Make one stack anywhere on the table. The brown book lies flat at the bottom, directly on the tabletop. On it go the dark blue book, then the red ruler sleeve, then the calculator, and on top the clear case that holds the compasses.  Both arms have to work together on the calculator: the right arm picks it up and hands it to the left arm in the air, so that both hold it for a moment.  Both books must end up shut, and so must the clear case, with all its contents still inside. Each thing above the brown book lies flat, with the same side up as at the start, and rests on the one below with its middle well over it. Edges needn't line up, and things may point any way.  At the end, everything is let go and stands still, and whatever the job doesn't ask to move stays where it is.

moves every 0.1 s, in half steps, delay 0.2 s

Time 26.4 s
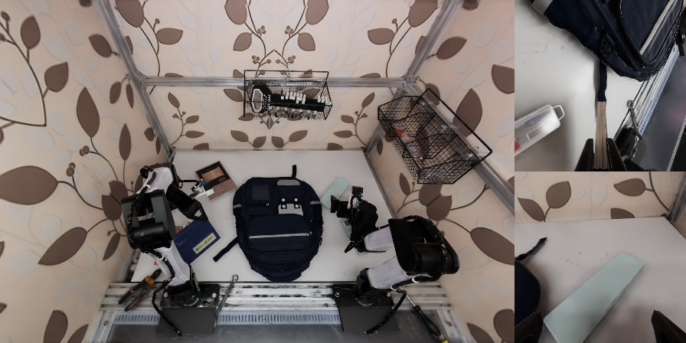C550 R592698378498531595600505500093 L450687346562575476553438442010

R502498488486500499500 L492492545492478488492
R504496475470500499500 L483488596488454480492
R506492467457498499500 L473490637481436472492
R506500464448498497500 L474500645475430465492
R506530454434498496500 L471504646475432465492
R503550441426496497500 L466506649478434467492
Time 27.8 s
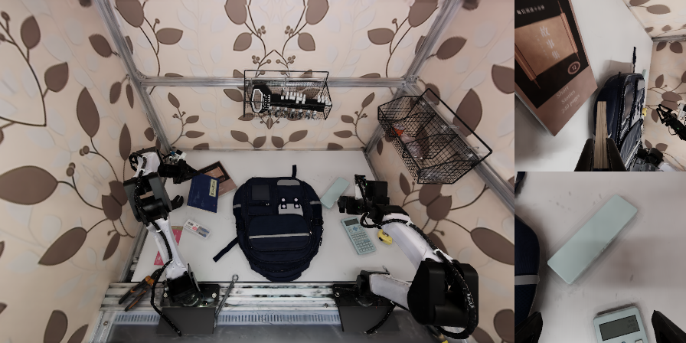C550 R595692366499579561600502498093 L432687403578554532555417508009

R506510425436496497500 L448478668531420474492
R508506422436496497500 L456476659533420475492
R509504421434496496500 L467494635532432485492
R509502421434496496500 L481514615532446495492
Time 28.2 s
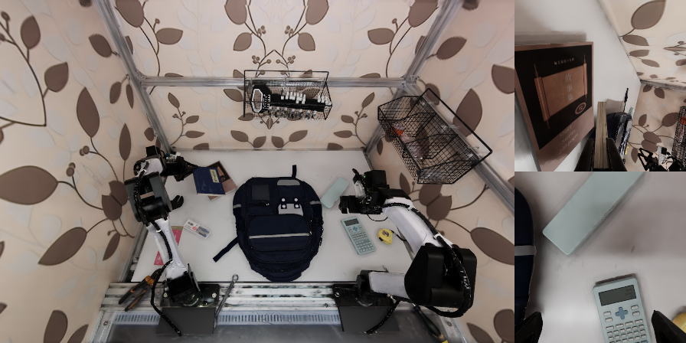C550 R595692360498592538600502499093 L427692416571549551541413527010

R506504431448496497500 L493532589533466503492
R506504441463498499500 L501548567534484509492
R503502451476498499500 L496540553533494510492
R503500464481498498500 L489534543527496511492
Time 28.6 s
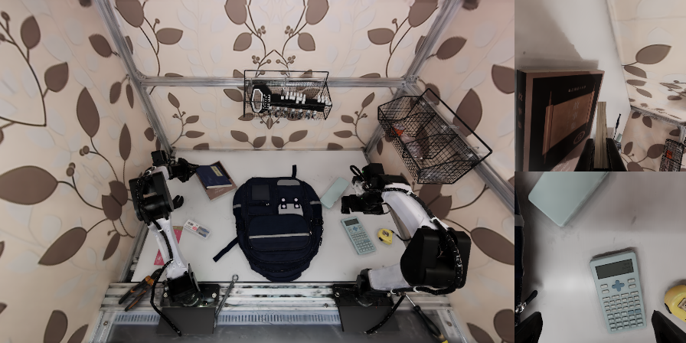C550 R596692355499599516600501500093 L427700423562548562529412538010

R503498474486498499500 L489510540528496512492
R503498477487498497500 L487508538527496514492
R502500481488498498500 L487508538527496514492
R502502484491498498500 L489508537527496514492
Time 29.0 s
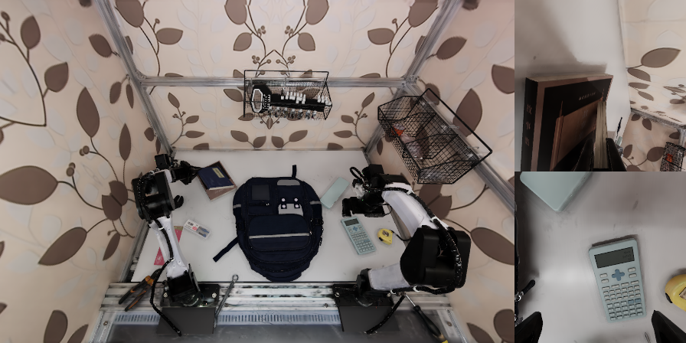C550 R596692352499599511600501500093 L427705423563546563527412539009

R502502488 L490508538527496514492
R499500494 L489508537527496514492
L489506537526496515492
L488504534523496516492
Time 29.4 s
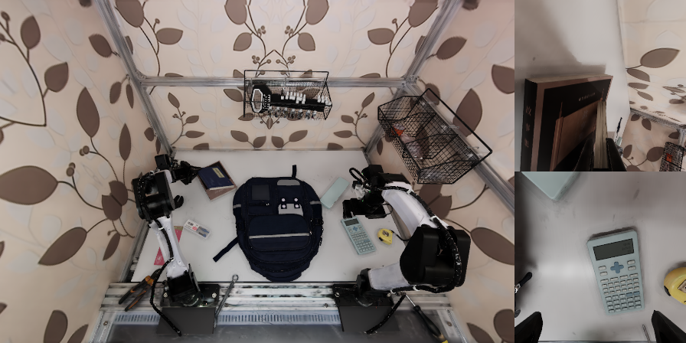C550 R597692349500600507600500501093 L427705424563545563526411538009

L489502530520496513492
L487500526517496514492
L488500521514496511492
L488498518511496512492
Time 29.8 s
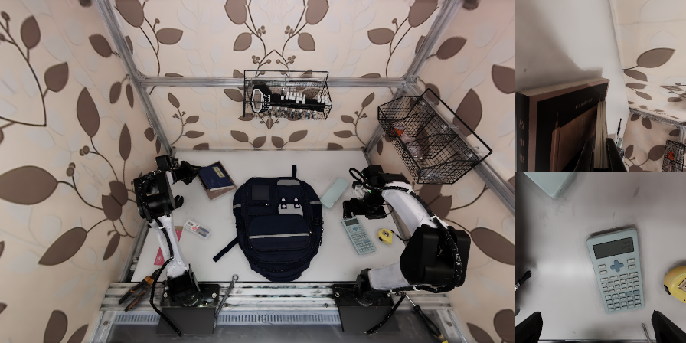C550 R597692349500600506600500501093 L427706426563542565527409532009

L488498516510494510492
L488498511507496508492
L488498508505496507492
L488500506502496504492
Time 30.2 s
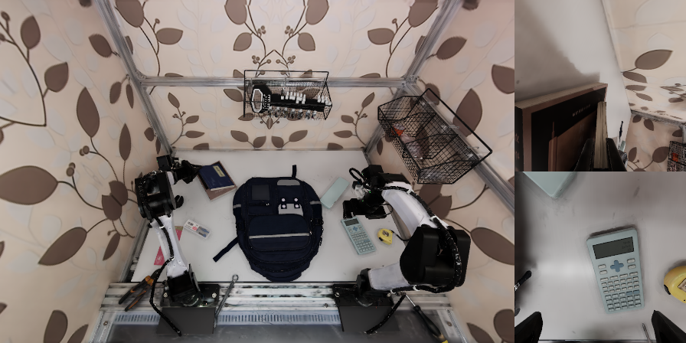C550 R597692349500600506600500501093 L427705427562542567530409529009

L489500504
L490500503
L493500502
L494500501
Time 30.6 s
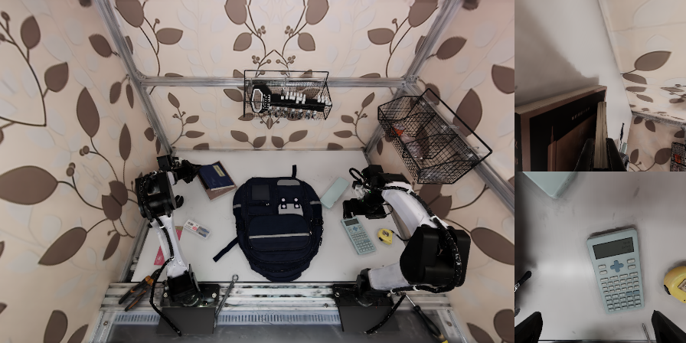C550 R597692349500600506600500501093 L427705428561541568531409528009

L496500502
hold
R510520500501492498500 L500502500498498503540
R519542502501484496500 L501502498495498503540
R527562501499476494500 L509504489485502506540
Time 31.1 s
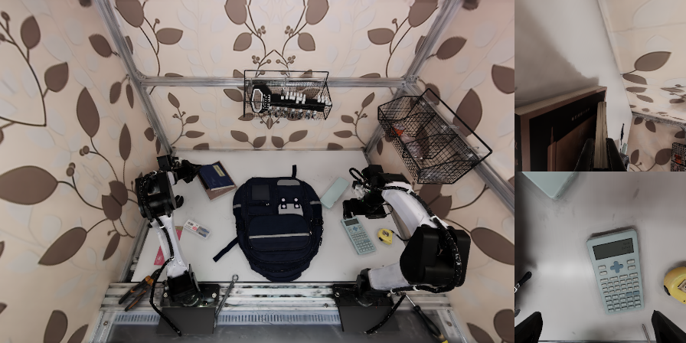C550 R597692349500600507600500501093 L427705428561541568531409528009

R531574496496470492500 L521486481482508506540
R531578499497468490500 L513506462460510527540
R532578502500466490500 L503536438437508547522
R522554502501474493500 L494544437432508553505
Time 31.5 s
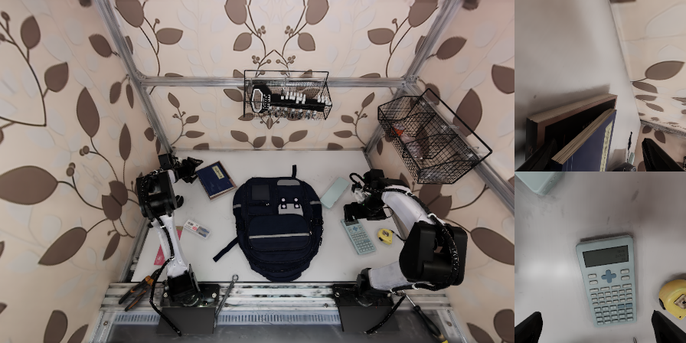C550 R601700350501600507600498509093 L426707430554550568537414534080

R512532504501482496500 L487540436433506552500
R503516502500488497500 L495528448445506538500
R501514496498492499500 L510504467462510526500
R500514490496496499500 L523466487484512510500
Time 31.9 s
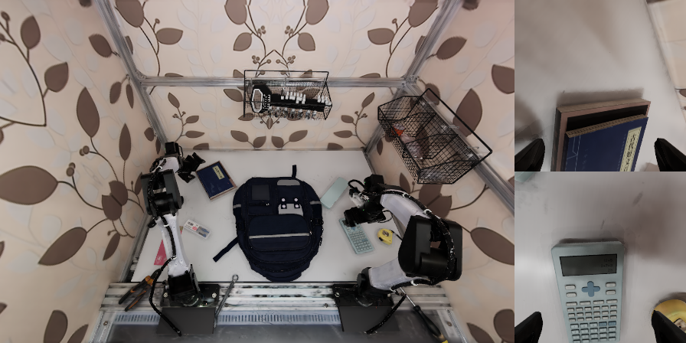C550 R604706351504600509598495520093 L423711427532580551560442555093

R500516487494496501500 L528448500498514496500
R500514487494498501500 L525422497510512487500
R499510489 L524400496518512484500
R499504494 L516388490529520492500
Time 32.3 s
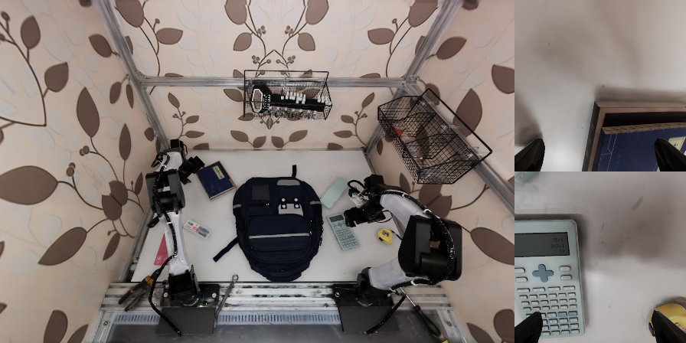C550 R604707351504599509597494522093 L420714423519591536569461562093

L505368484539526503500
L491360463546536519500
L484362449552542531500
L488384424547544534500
